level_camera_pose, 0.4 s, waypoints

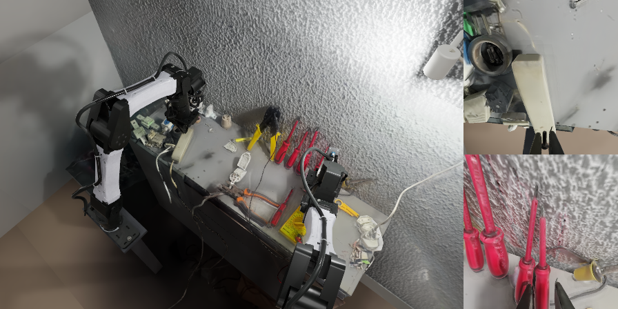R 295 864 487, 32 55 77, 94 -6 -34, 18. L -169 881 669, -2 100 -3, 88 0 -48, 5. Camera 986, 0 84 54, 100 0 0
R574716372532555577594494466018 L458720417498600497588500452005

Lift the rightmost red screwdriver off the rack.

R574716372532555577594494466017 L448725435500600498594499467000
